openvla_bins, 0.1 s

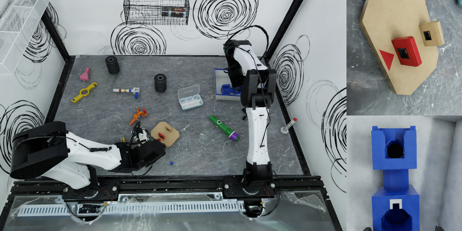R 326 -153 1052, 36 49 79, 9 83 -56, 57. L -53 137 873, 41 -11 91, 70 -59 -39, 34. Camera 860, 3 -53 -85

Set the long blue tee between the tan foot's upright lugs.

129 131 131 127 128 128 155 128 128 128 128 128 128 92
